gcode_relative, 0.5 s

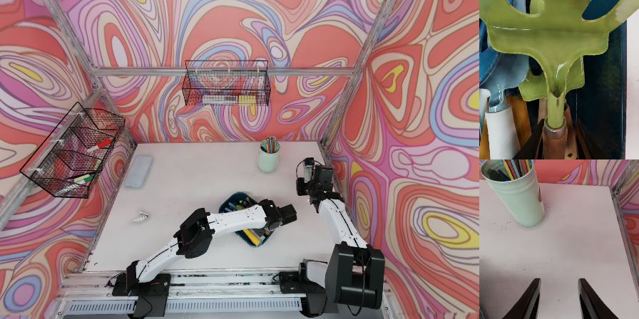R 356 -333 162, 74 3 -68, 4 -100 1, 44. L 227 -145 44, 41 9 -91, 65 -73 22, 35. Camera -126 -54 899, 64 -1 -77, -1 -100 0

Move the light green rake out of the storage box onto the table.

T1 G91 G1 X0.0 Y0.2 Z-0.3 A0.0 B0.0 C0.0 S42.8
T2 G91 G1 X-4.0 Y1.2 Z4.0 A0.0 B1.6 C-0.6 S35.3
